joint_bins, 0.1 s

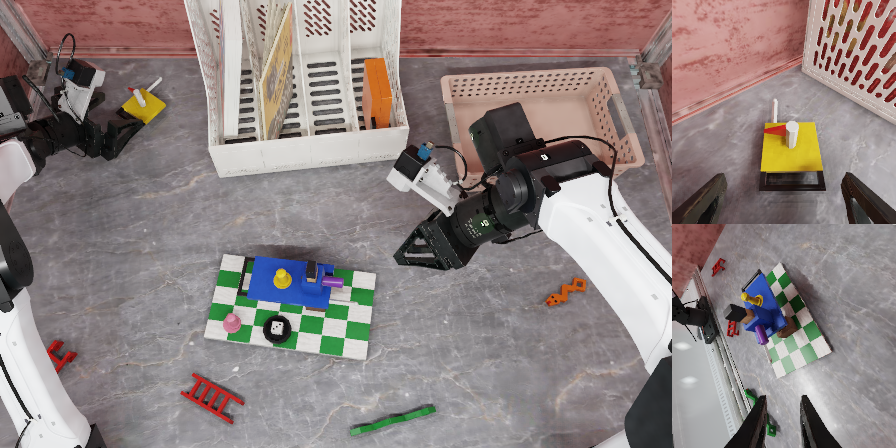R joints 18 97 79 -61 -43 -24, 288 -91 166, -9 69 -72, 69 -48 -54, 25. L joints 21 140 100 -4 46 36, 589 386 47, 71 -52 -48, -60 -80 -2, 88. Camera 12 -6 847, 42 1 -91, 2 -100 -1

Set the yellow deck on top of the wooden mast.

128 128 128 128 128 128 69 126 131 131 129 127 126 244
